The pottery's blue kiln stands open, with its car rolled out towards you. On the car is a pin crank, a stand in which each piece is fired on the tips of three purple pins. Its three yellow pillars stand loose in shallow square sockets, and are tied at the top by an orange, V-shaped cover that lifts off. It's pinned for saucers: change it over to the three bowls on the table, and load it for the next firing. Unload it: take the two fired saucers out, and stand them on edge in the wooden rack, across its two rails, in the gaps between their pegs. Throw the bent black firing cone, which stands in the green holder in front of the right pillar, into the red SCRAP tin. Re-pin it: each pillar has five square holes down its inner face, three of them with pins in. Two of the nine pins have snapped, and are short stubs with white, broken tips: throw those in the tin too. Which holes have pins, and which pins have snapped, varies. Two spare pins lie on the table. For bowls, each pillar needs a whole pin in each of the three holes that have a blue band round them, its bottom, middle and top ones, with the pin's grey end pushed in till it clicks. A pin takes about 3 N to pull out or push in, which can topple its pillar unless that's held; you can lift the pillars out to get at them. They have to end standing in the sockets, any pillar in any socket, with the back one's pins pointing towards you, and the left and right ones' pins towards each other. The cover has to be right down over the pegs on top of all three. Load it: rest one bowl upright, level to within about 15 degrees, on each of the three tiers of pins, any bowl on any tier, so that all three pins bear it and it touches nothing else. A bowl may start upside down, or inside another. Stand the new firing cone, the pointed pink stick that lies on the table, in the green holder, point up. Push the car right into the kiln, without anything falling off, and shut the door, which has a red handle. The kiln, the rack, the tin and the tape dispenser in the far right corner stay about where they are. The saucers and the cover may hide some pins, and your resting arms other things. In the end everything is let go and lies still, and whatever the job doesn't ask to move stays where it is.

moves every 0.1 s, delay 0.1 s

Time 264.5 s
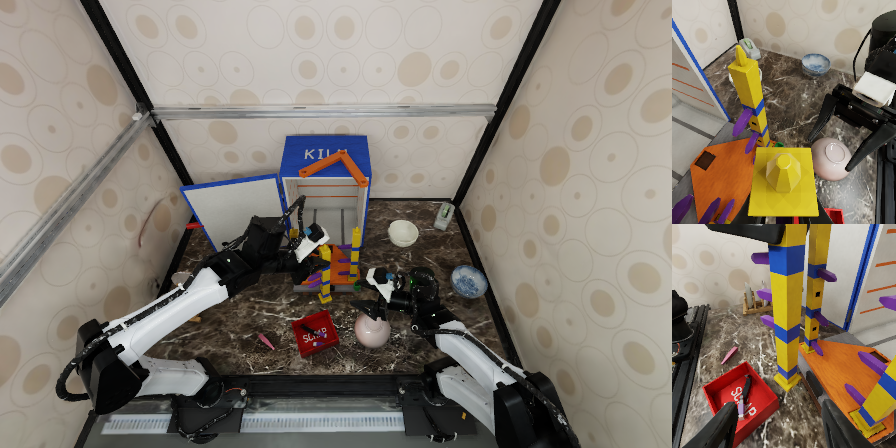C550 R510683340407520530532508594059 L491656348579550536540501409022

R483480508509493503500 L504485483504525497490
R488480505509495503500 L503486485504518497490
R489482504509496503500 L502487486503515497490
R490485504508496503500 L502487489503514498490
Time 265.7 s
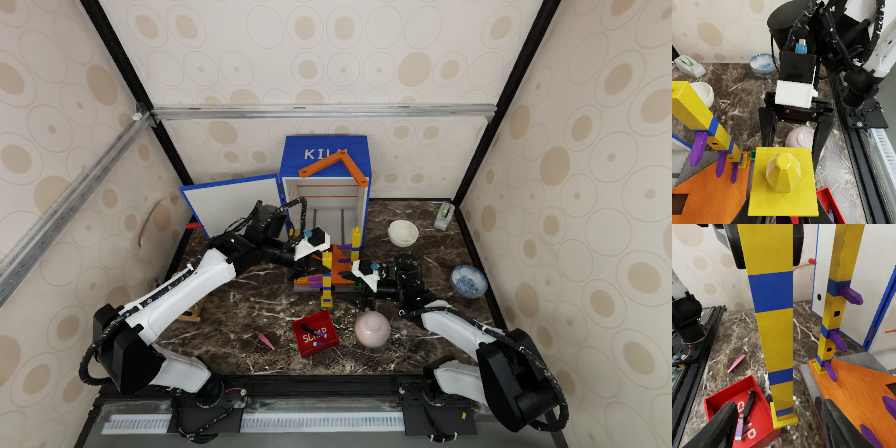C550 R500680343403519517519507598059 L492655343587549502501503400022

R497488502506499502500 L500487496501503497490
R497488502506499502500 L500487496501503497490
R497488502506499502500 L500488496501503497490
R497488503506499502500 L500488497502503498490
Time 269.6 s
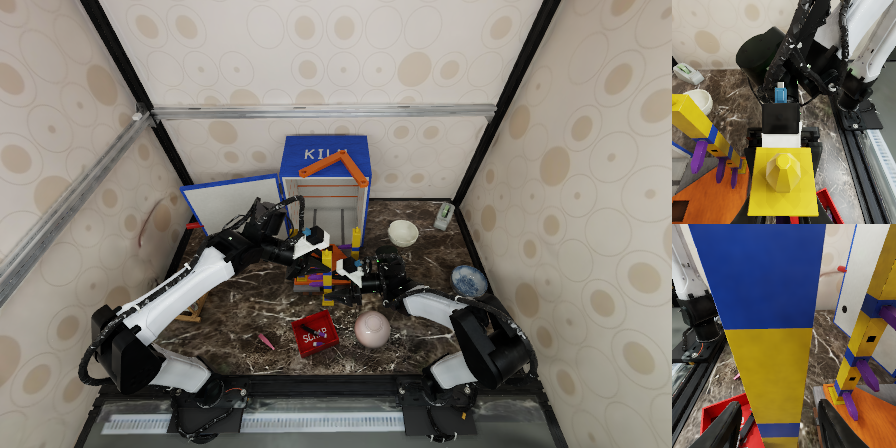C550 R489681344401516501501503600054 L492652343588547500498504400022

R498496501
R498496501
R498496501
R499496501
R499496501
R499496501
R499496501
R499496501
R499496502
R499496502
R500497502
R500498501
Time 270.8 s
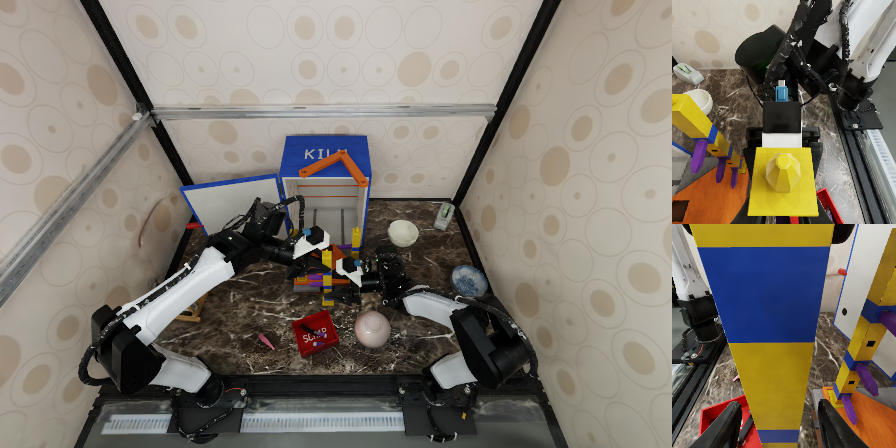C550 R489680344401515500501502600054 L492652343588547500498504400022

hold
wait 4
R500499501501500500460
R500499501501500500460
R500499501501500500465
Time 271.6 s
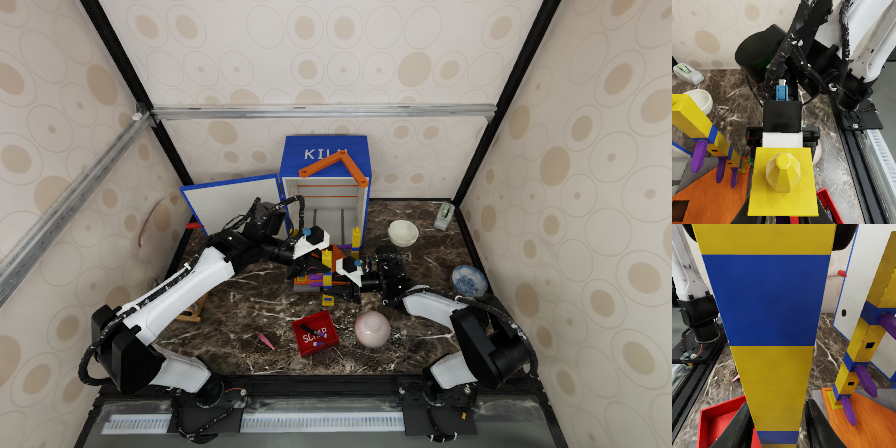C550 R489680344401515500501501600035 L492652343588547500498504400022

R500499501501500500479
R500499501501500500479
R500499501501500500479
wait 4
L500500500500500500519
L500500500500500500519
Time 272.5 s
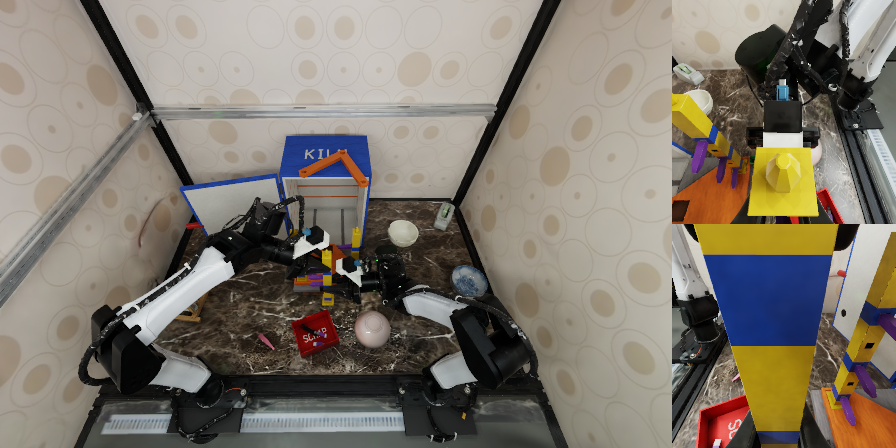C550 R489680344401515501501501600022 L492652343588547500498504400022

L500500500500500500516
hold
hold
hold
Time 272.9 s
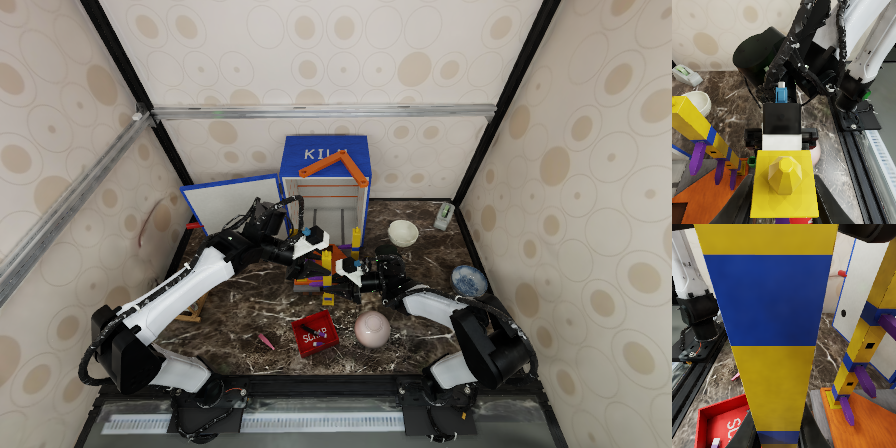C550 R489680344401515500500500600022 L492652342589547499497504400039

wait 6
L487494501
L474488501
L465484500
L463484494
L467495490497504497500
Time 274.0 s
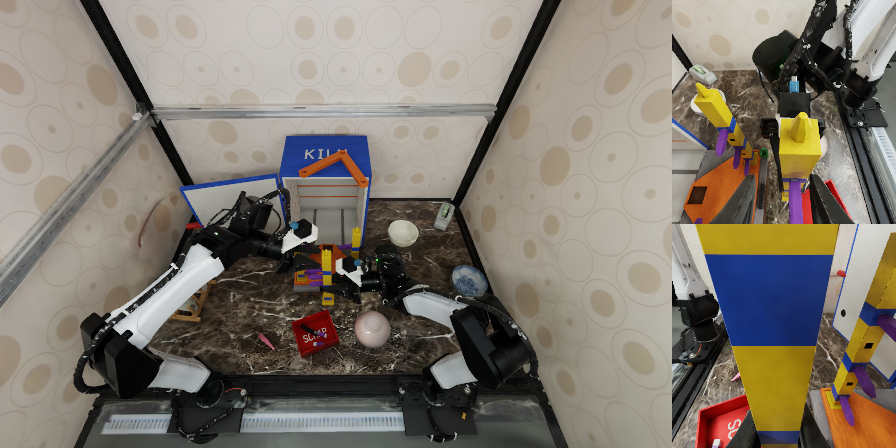C550 R489680344401515501501500600022 L486648345588546505501507400039

L471506487495505494500
L478522486494505488500
L484534486494505484500
L490538489495505480500
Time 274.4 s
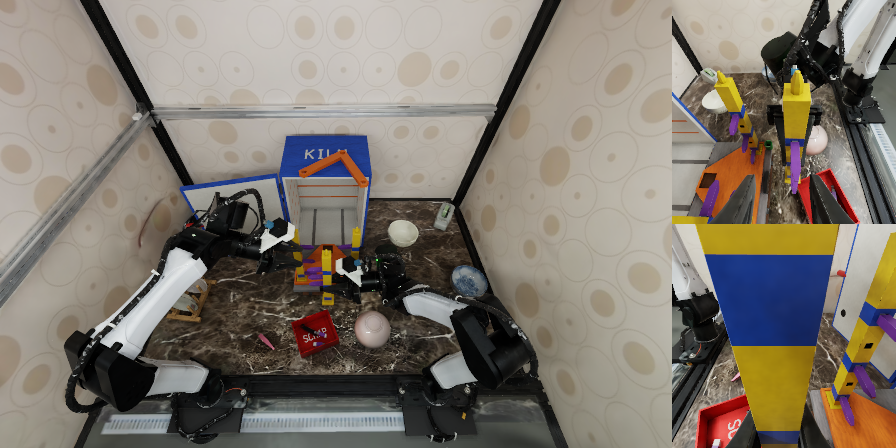C550 R489680344401515501501500600022 L475646345591542507503509400039

L494529495499504479500
L498518498501503480500
L503509498502504482486
L507505498502505485486
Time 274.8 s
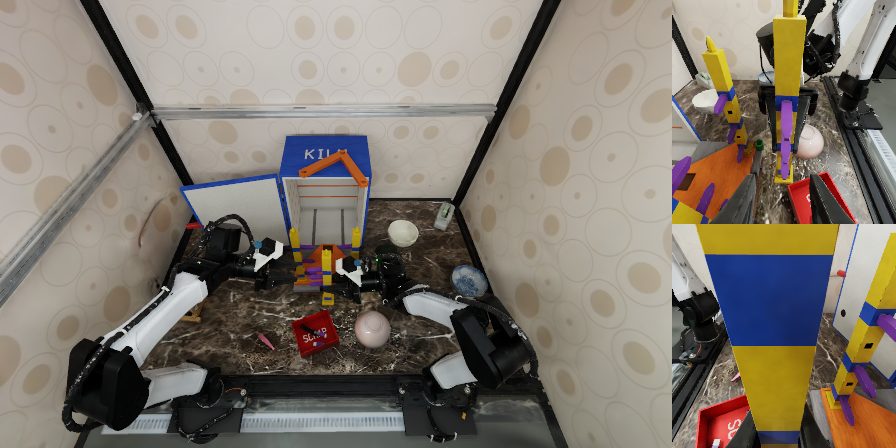C550 R489680344401515501501500600022 L471662343596526505505504400036

L508505498501505487492
L507506497500504490500
L506510497498504492500
L506511497497504494500
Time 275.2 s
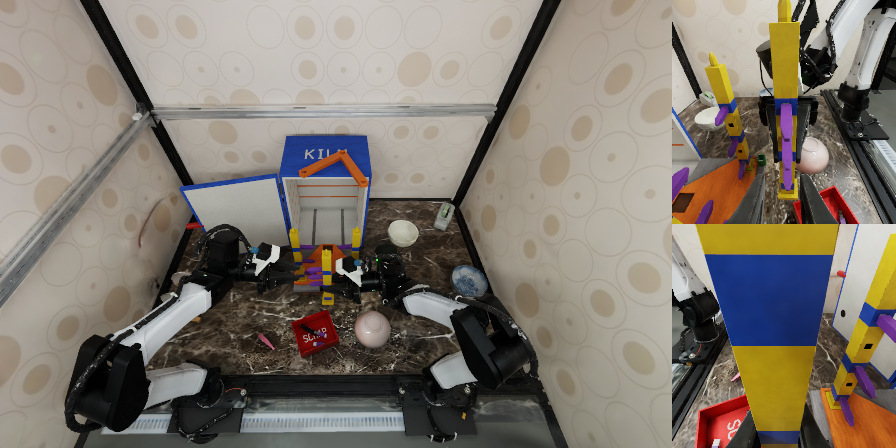C550 R489680344401515501501500600022 L472663343599514505504508400026

L506513497496504495500
L506514496496504495500
L506514494496504496500
L505512494496503497500
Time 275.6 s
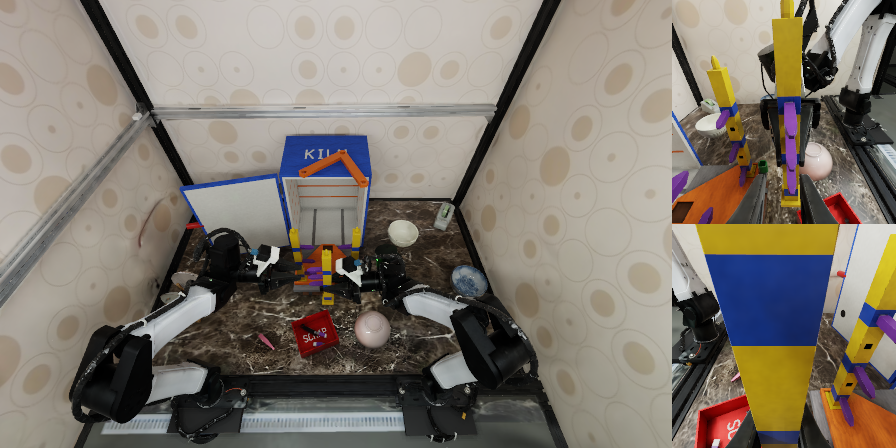C550 R489680344401515501501500600022 L473665344599509505504509400026

L504509494496503499500
L503509494495503500500
L503511494494503500500
L503511494494503501500
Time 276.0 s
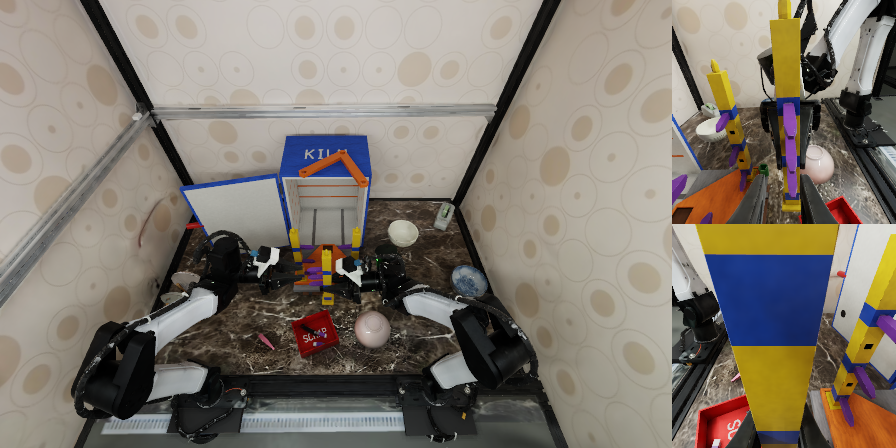C550 R489680344401515501501500600022 L473665344600506504504511401026

L503512494494503501500
L503513494493503501500
L503513494493503501500
L503513494493503501500
L503513494493503501500
L503513494493503501500
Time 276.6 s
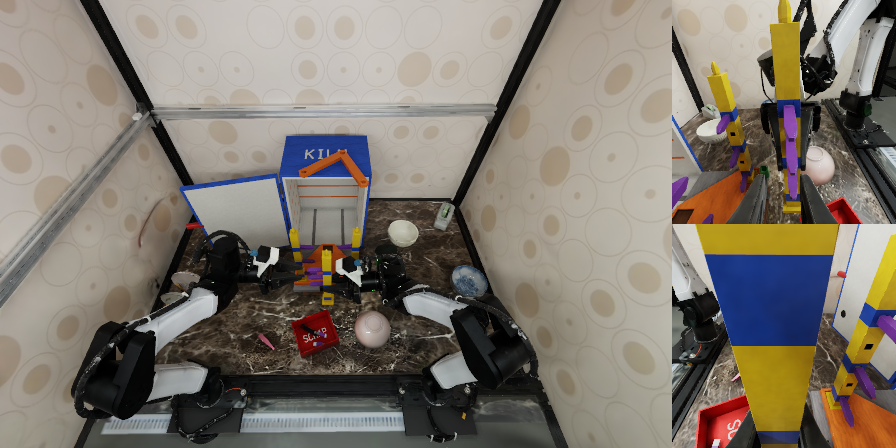C550 R489680344401515501501500600022 L473665344600506504504511401026

L502512494494502501500
L501510495495502501500
L501509495495502501500
L501509495496502501500
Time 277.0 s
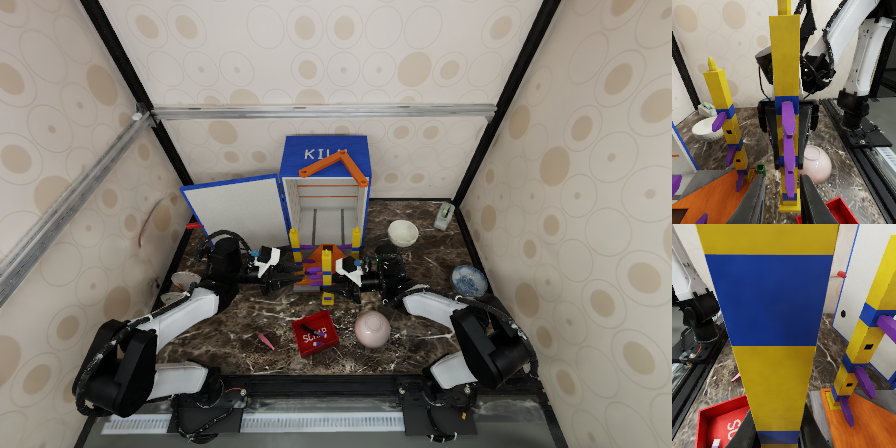C550 R489680344401515501501500600022 L473666344600506503503509400026

L501509496496502501500
L501509496496502501500
L501509496496501501500
L501509496495501501500
L501509496496501501500
L501509496496501501500
L501509496496501501500
L501509496496501501500
L501509496496501501500
L501508497496501501500
L501505498497501501500
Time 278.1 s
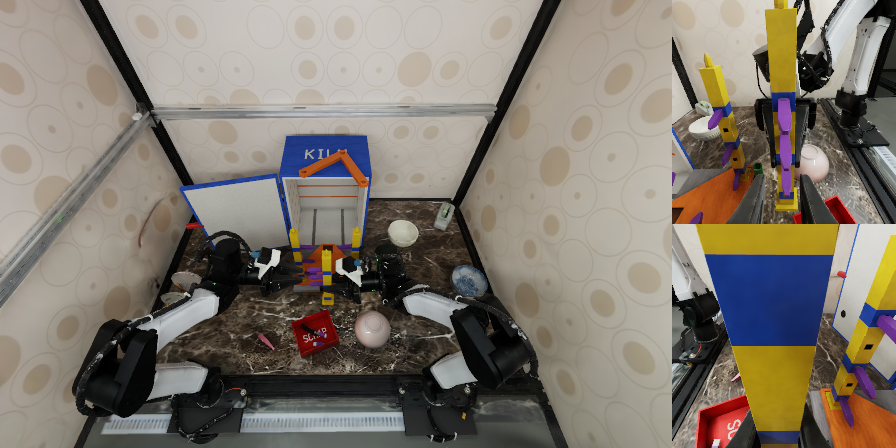C550 R489680344401515501501500600022 L474667343600506502502508400026

L501503499
L501503499
L501502499
L500502500
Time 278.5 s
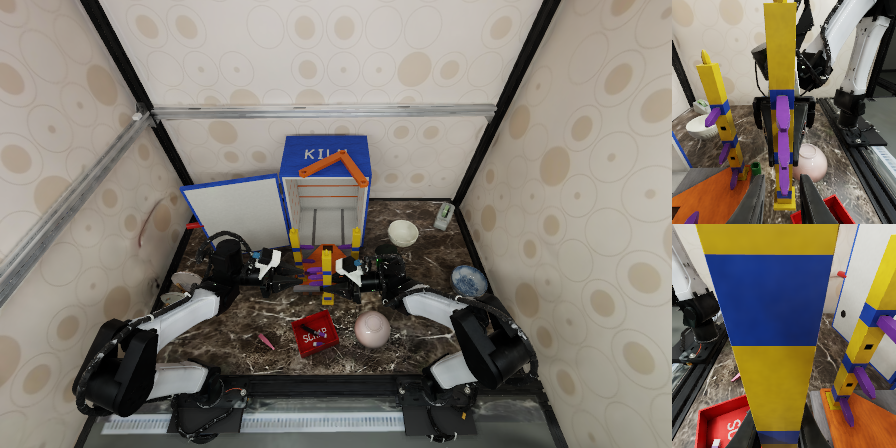C550 R489680344401515501501500600022 L474667343600507502502507400026

L507502500
L514502500
L513501500
L512499504499498500500
L511497506500497499500
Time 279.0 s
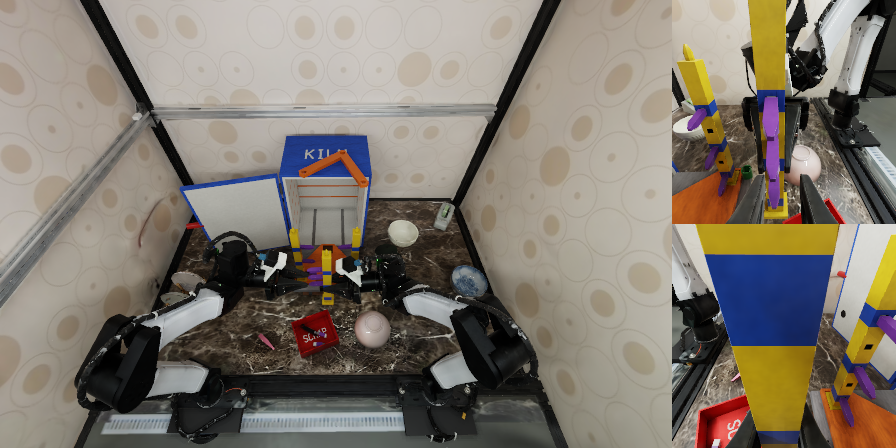C550 R489680344401515501501500600022 L477668341600507498498504400026

L512497506500497499500
L509497507501497499500
L507497507501497499500
L508497507501497500500
